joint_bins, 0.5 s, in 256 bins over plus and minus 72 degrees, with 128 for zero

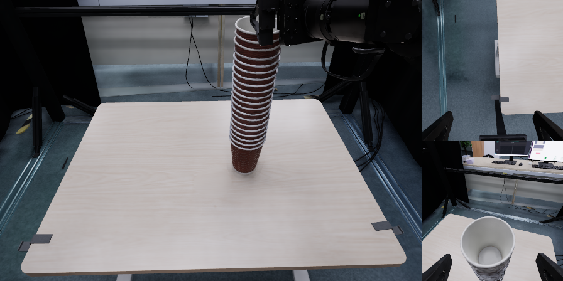R joints 19 67 78 -28 0 0, 362 -188 412, 90 31 -29, 32 -95 -1, 95. L joints 12 77 98 -84 6 12, 275 353 317, 45 0 -89, -2 -100 -1, 95. Camera -84 -76 557, 73 1 -68, 0 -100 -1

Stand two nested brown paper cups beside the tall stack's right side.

129 128 127 129 129 128 255 128 128 128 128 128 128 255
